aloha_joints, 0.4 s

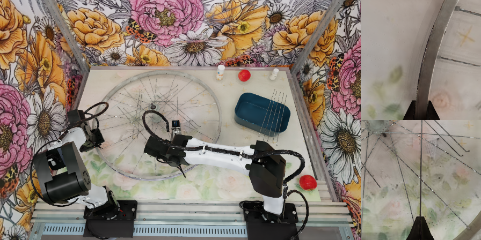R joints 70 112 89 -57 30 64, 220 48 119, 53 -3 -85, 4 -100 7, 1. L joints 23 87 43 -28 1 -7, 277 420 36, 30 10 -95, 48 -87 6, 13. Camera -124 29 928, 51 1 -86, 2 -100 -1
[0.396, 1.517, 0.747, -0.482, 0.019, -0.114, 0.14, 1.220, 1.949, 1.551, -0.989, 0.531, 1.110, 0.01]

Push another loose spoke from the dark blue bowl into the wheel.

[0.396, 1.517, 0.747, -0.482, 0.019, -0.114, 0.09, 1.152, 2.022, 1.573, -0.924, 0.498, 1.001, 0.00]
